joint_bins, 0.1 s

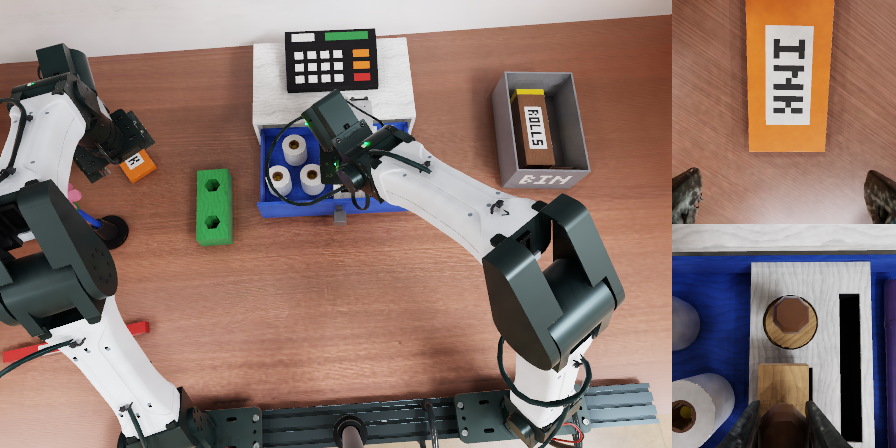R joints 33 116 85 -32 14 32, 424 -14 94, 49 3 -87, -1 -100 -3, 21. L joints 15 128 104 -53 -3 -19, 468 384 75, 20 11 -97, 56 -83 2, 74. Camera 72 30 786, 32 -2 -95, -7 -100 0

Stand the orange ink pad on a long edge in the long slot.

128 128 128 128 128 128 0 128 128 128 128 128 128 199
